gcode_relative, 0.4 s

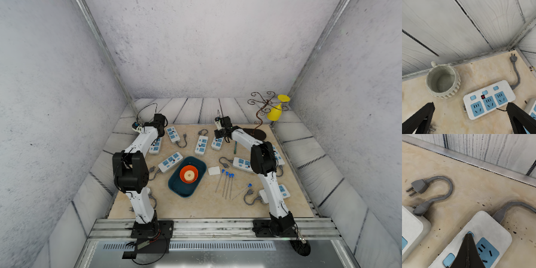R 598 -70 62, 61 25 -75, 37 -93 0, 0. L 449 415 181, 29 71 -64, 94 -32 7, 95. Camera -55 60 801, 66 0 -75, -1 -100 0

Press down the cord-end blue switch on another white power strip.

T1 G91 G1 X-10.4 Y-4.0 Z-33.3 A-1.5 B4.0 C0.0 S0.0
